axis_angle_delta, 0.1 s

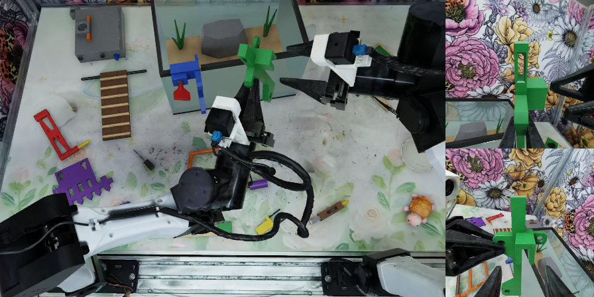R 305 -94 378, 29 93 -23, 92 -21 33, 46. L 288 -32 343, 92 -21 32, -30 -92 24, 12. Camera -1 3 844, 34 2 -94, 1 -100 -2

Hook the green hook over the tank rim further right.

right position: 0.0 0.0 0.0; rotation: -0.29 0.90 -0.31 0.1; gripper: 4.6
left position: 0.1 -0.2 -0.2; rotation: 0.59 0.78 0.19 0.5; gripper: 0.0
